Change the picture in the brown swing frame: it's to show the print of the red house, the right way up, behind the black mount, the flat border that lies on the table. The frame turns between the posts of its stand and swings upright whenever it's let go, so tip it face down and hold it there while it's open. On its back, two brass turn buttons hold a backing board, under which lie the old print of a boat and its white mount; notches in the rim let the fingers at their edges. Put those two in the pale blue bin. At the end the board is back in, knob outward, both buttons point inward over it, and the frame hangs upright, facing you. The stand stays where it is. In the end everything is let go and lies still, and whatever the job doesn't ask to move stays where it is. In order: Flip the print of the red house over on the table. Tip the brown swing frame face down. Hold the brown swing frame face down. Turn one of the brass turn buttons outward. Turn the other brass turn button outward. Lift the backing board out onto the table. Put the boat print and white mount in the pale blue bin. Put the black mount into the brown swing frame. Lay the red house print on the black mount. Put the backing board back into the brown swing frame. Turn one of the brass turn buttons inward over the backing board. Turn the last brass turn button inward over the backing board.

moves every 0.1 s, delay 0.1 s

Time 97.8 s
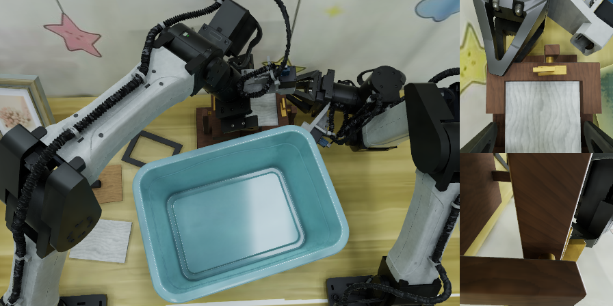C571 R528656339402499519500400493020 L515655327549587509505508400092

L499509499
L499510499498501502500
L499512499498501502500
L499512499498501502500
L499512498498501502500
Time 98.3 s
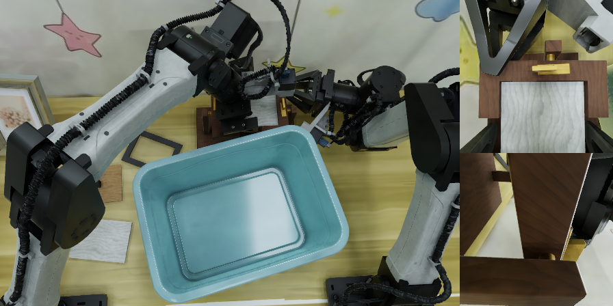C571 R528656339402499519500400493020 L515657327548587508505507400092

L499515498497501502500
L499516498497501502500
L500500500500500500500
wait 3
L500501500500500500467
L500501500500500500467
L500501501500500500481
L499501502500500500481
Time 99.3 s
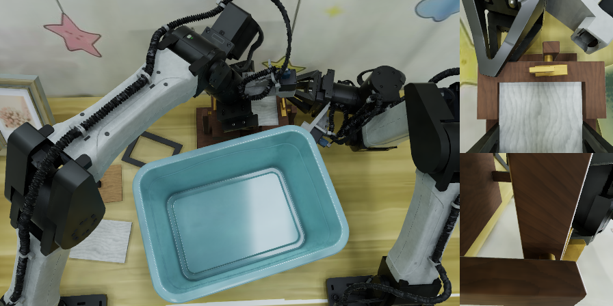C571 R528656339402499519500400494020 L516657327548587508505506400079

L499501502500500500481
L499495501501500499490
L500489500502500499490
L500483500503500498490
L499477500504500497490
L499466500506500495490
L499455499508500494490
L497433495507496494490
L496414490505493495490
L496423491505494496490
L491424475502493497490
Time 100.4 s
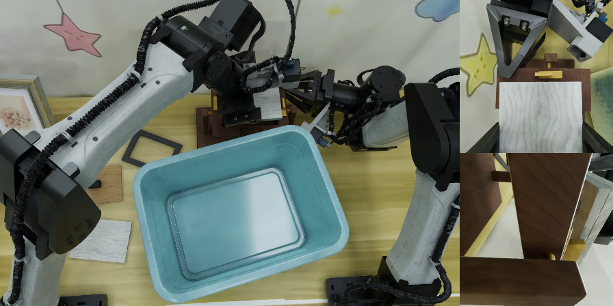C571 R528656339402499519500400494020 L517642328551584515509512401079

L484436456496492501490
L482448447494492502490
L483453445496493501490
L481461445496494501490
L482474459496495502490
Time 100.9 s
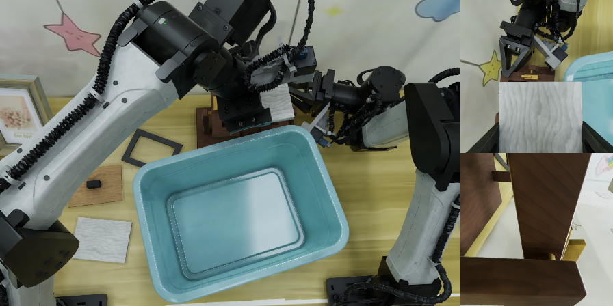C571 R528656339402499519500400494020 L515626312550585516516509402079

L483487461496496502490
L483498459496496503490
L482500451497496502490
L489489464500497499490
L492490470502497496490
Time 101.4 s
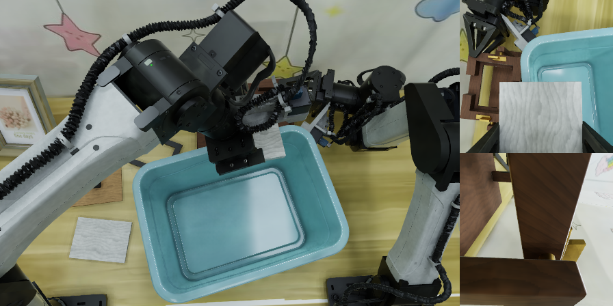C571 R528656339402499519500400494020 L511628295544589510518502402079

L493498472503497495490
L490511466501497497490
L495503474502498497490
L499504480503498495490
L499510484504497495490
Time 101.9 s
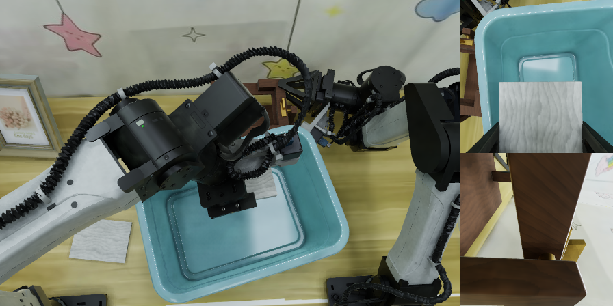C571 R528656339402499519500400494020 L509633284544589509519500402079

L495521479503496496490
L498512484503497496490
L500512491503496494490
L502515496504495493490
L500525494503495495490
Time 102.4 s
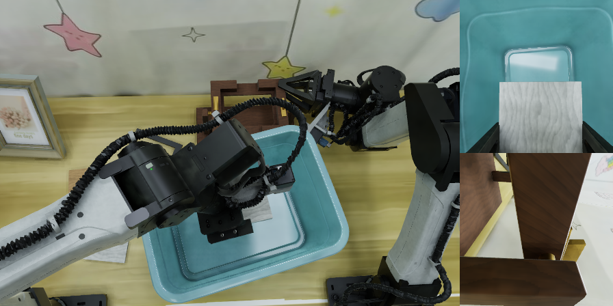C571 R528656339402499519500400494020 L507646277542590509523499403079

L501516495503497495490
L504516499504496494490
L505520503504496494490
L503528502504496495490
L503531502503497495490
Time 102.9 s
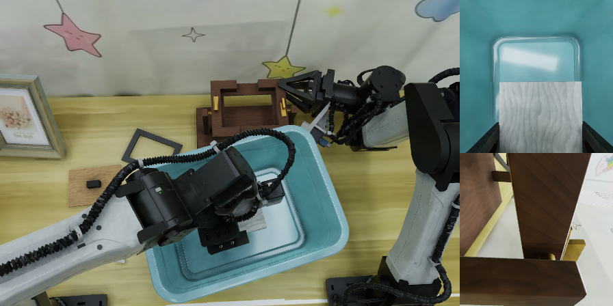C571 R528656339402499519500400494020 L506659274542590510527498404079

L505531504503498496490
L505530504503499496490
L505518504503499496490
L504514503503500496490
L504511504503500497490
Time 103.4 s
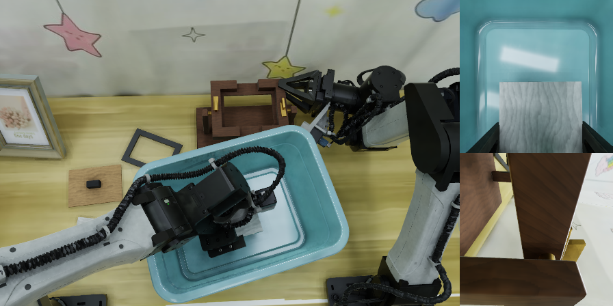C571 R528656339402499519500400494020 L506670274544589511528498404079

L502515502503500498490
L500515501
L499513500
L500510501
L499510501
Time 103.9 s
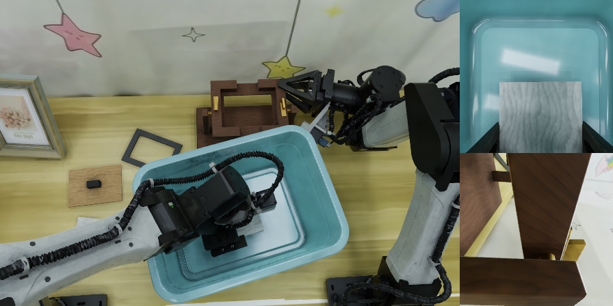C571 R528656339402499519500400494020 L507675275545588513528499404079

L499511500
L498510499
L498507499
L498504499
L498503500
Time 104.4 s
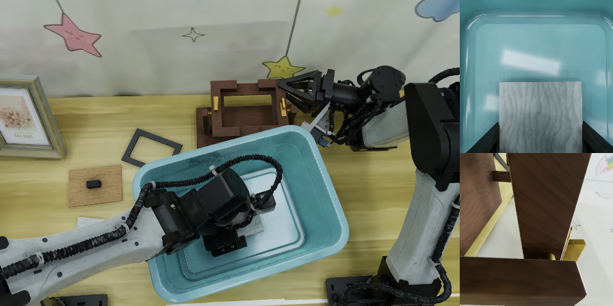C571 R528656339402499519500400494020 L508678275545588513528500404079

L497503499
L497502499
L497502499
L497502499
L497502499
L498501499
L498501499
L498501499
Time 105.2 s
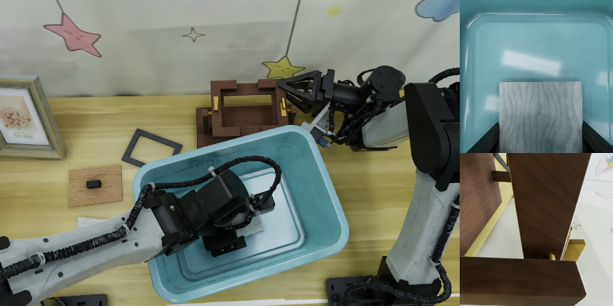C571 R528656339402499519500400494020 L507679275545588513528500404079

hold
hold
hold
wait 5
L500498500500500500514
L500498500500500500511
